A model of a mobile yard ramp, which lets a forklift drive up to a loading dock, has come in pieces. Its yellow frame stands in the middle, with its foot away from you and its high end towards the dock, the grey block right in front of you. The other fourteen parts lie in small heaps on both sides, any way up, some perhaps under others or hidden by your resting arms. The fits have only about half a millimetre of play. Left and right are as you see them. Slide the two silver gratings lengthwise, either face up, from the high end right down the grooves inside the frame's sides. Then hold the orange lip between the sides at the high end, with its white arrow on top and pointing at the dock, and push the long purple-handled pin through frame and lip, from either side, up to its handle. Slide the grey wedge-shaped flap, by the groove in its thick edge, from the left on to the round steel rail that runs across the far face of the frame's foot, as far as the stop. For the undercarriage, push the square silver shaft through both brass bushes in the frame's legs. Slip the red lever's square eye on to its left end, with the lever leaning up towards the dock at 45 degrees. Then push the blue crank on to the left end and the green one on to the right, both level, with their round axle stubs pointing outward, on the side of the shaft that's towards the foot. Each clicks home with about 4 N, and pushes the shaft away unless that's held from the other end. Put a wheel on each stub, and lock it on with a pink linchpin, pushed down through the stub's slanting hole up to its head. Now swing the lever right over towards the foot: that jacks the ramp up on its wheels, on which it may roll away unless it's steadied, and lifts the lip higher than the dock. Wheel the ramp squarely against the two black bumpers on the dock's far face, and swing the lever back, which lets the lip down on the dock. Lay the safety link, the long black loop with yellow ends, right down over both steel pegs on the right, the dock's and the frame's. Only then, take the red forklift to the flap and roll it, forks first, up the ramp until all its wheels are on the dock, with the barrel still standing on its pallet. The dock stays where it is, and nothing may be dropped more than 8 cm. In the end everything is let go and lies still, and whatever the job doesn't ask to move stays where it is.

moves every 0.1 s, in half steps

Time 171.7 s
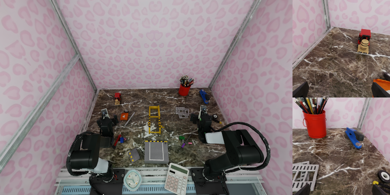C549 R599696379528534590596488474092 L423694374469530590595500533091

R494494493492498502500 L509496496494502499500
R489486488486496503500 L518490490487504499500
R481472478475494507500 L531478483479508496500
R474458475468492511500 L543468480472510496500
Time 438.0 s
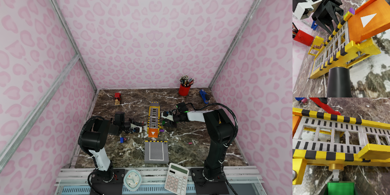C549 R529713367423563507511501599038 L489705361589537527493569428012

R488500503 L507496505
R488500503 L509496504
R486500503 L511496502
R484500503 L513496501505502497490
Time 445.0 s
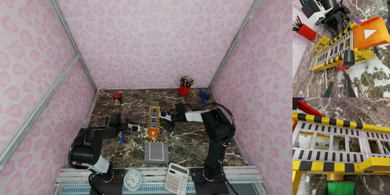C549 R526714368422563508511501599038 L485697356587538531503560420019

L454486465445474492500
L457492464443474490536
L457496464441472490536
L460496466440472488520
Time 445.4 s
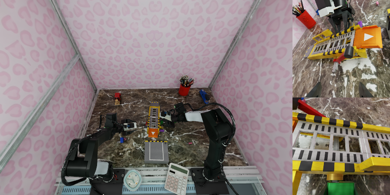C549 R526714368422563508511501599038 L478694352584542534516540410054

L460496468440470488500
L463494471443470490500
L464492475445470490500
L463490479446468489500
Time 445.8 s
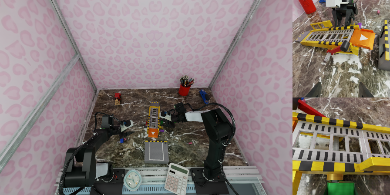C549 R526714368422563508511501599038 L474693347582547534531514406054

L462486484449466491500
L463484488451466492500
L463484490453466492500
L470488494464474496500
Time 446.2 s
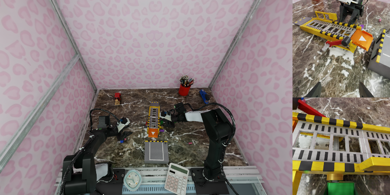C549 R526714368422563508511501599038 L469692344579550535545490411054

L472490496467476497500
L475490497471476498500
L471488498473476498500
L476488501482480500500
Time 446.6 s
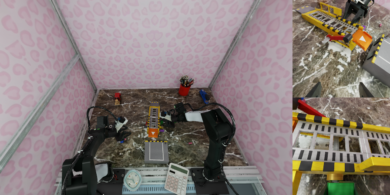C549 R526714368422563508511501599038 L467692342577553535553476419054

L476488503480482500500
L476488503477480499500
L472488502475476499500
L476490501482480500500
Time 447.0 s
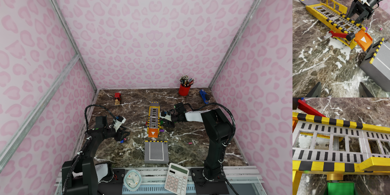C549 R526714368422563508511501599038 L465691341576555535559466427054

L480490502488486503500
L485490507495492503500
L486490509499494504500
L486490511501496504500
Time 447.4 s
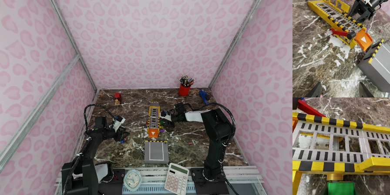C549 R526714368422563508511501599038 L465691340575556535561462430054

L486488511503496505500
L488490511
L493496506
hold
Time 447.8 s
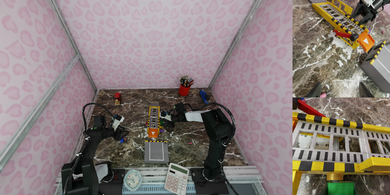C549 R526714368422563508511501599038 L463690342573557537563464431054

hold
hold
hold
L493498495489492496500
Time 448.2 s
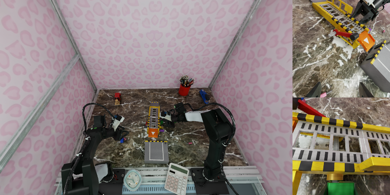C549 R526714368422563508511501599038 L463690342573558537563464431054

L486498491476480493500
L481498488465472491500
L480500484459466489500
L482500483454464487500
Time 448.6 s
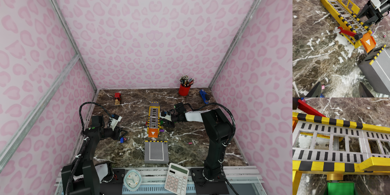C549 R526714368422563508511501599038 L460689341570560538569454445054

L482502481452462486500
L484504481452460486500
L484506481454460485500
L484506481454460485500
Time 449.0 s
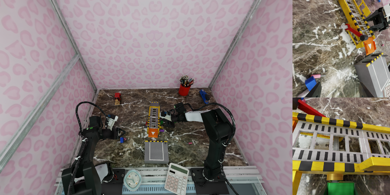C549 R526714368422563508511501599038 L457690339567564538574441469054

L484506483454458485500
L484508485454458487500
L486508485454458487500
L485510487454456487500
